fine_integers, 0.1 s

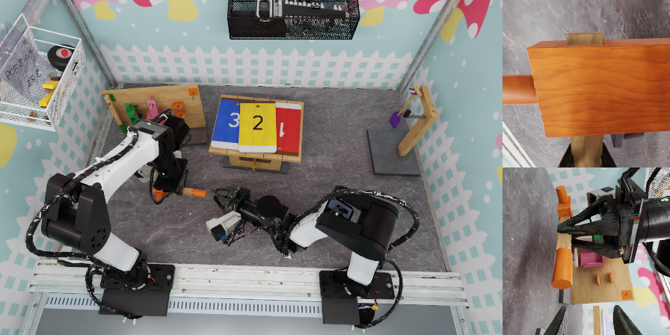R 206 88 141, 48 87 -10, 21 0 98, 37. L 230 203 108, -11 -8 -99, 98 -16 -9, 18. Camera -139 -19 922, 48 2 -87, 4 -100 0
20592,8799,14084,7416,20519,19490,3710,23039,20337,10840,-23808,-20291,2130,1775

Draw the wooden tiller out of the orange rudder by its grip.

20213,10004,12689,5948,20968,19262,3656,23220,20156,11482,-23953,-20212,2064,0
